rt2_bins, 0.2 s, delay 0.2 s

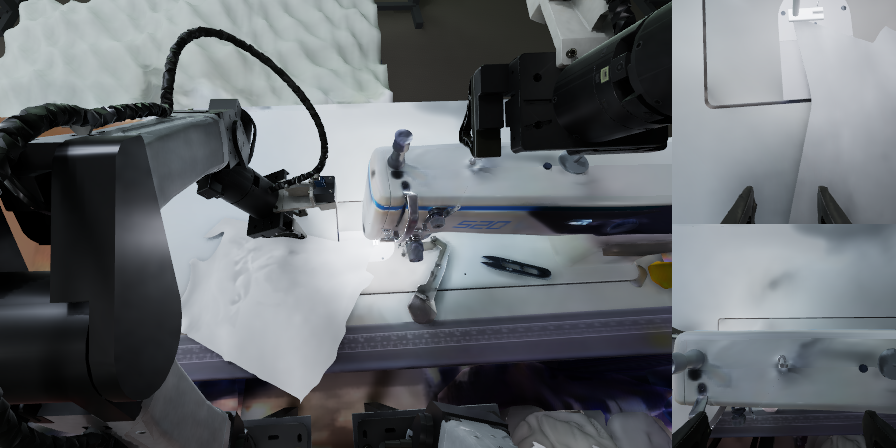R 280 -184 306, 48 -2 -88, 0 -100 2, 93. L 330 40 35, -2 -52 -85, -100 6 -2, 40. Camera 77 1 538, 44 -4 -89, -5 -100 2

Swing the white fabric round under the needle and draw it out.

0 128 128 128 128 128 128 0 128 128 127 128 129 128 146
